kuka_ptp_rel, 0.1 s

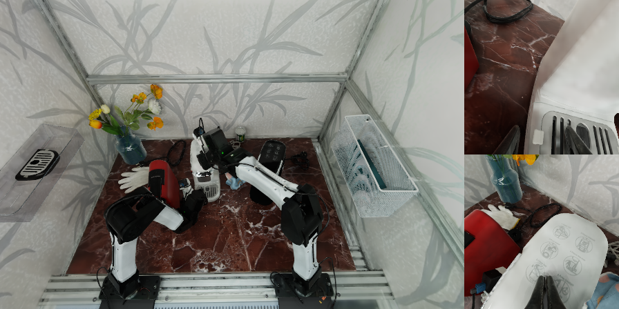R joints 41 110 100 -26 -1 0, 423 56 252, 60 52 -60, 65 -76 0, 0. L joints -40 115 39 40 -37 -47, 382 107 29, 88 2 -47, 22 -91 36, 47. Camera -120 -58 903, 64 0 -77, -1 -100 -1

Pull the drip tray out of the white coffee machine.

L: PTP_REL {A1 -0.04, A2 0.10, A3 0.06, A4 0.12, A5 -0.17, A6 0.03}
L: GRIP(45.9)
